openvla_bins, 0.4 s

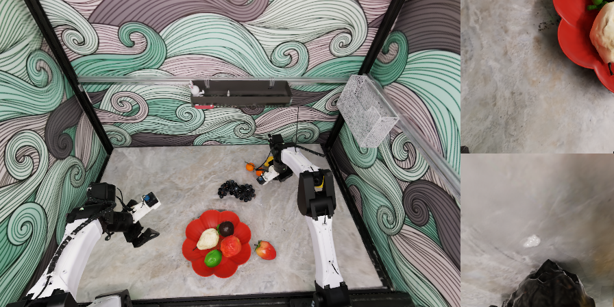R 233 101 1091, 17 46 87, -48 -73 48, 53. L -268 232 779, 48 28 83, 58 61 -54, 93. Camera 886, 2 -68 -73

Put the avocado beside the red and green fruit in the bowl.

121 105 87 128 128 128 34 128 128 128 128 128 128 254
